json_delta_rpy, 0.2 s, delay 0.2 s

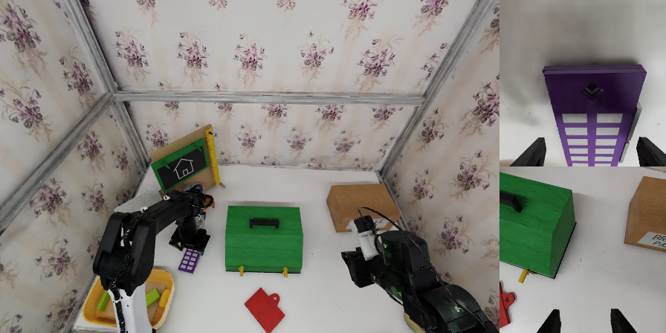R 226 -233 245, 67 22 -70, 31 -95 0, 37. L 318 247 26, -16 3 -99, -18 -98 0, 74. Camera -55 17 851, 69 4 -72, 5 -100 -1

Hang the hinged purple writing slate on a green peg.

{"right": {"grip": 0.42}, "left": {"position": {"x": -0.7, "y": -0.1, "z": 0.7}, "grip": 0.82}}
